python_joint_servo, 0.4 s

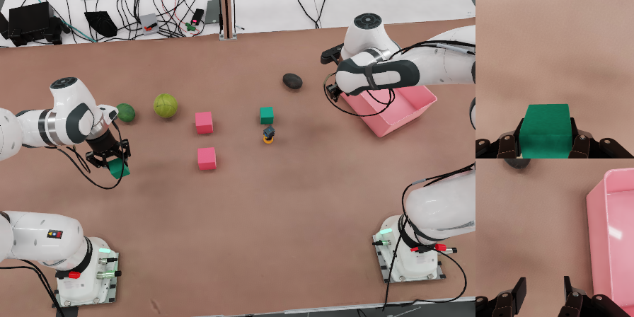R joints 1 1 17 -136 -8 139 4, 483 -382 164, 7 -9 -99, 35 -93 10, 48. L joints -9 -18 -8 -162 -15 131 -23, 282 416 124, -22 -9 -97, 31 -95 1, 51. Camera -216 18 1115, 45 -1 -89, -7 -100 -2
right.servo_j([0.014, 0.019, 0.304, -2.380, -0.140, 2.420, 0.075])
right.gripper.move(0.048)
left.servo_j([-0.166, -0.312, -0.145, -2.827, -0.257, 2.290, -0.406])
left.gripper.move(0.051)

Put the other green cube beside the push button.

right.servo_j([-0.061, 0.020, 0.217, -2.341, -0.155, 2.378, -0.152])
left.servo_j([-0.297, -0.077, -0.318, -2.567, -0.293, 2.275, -0.638])
left.gripper.move(0.011)
